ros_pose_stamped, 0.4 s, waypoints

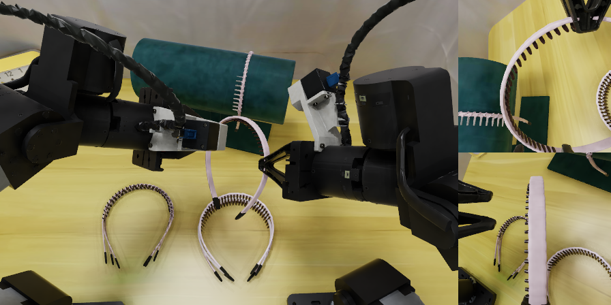R 164 -90 216, 47 63 -62, 32 -78 -54, 6. L 216 -4 217, 27 -78 -57, -80 15 -59, 25. Camera -58 -21 592, 54 -4 -84, -4 -100 2
right_pose: {position: {x: 0.1637, y: -0.0899, z: 0.2162}, orientation: {x: -0.898, y: -0.072, z: -0.286, w: 0.326}}
right_gripper: {position: 0.0061}
left_pose: {position: {x: 0.2162, y: -0.0043, z: 0.2172}, orientation: {x: 0.468, y: -0.751, z: 0.454, w: 0.103}}
left_gripper: {position: 0.0253}

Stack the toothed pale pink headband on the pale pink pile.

right_pose: {position: {x: 0.1638, y: -0.0900, z: 0.2162}, orientation: {x: -0.898, y: -0.072, z: -0.286, w: 0.326}}
right_gripper: {position: 0.0000}
left_pose: {position: {x: 0.2425, y: -0.0318, z: 0.2257}, orientation: {x: 0.466, y: -0.739, z: 0.479, w: 0.083}}
left_gripper: {position: 0.0262}
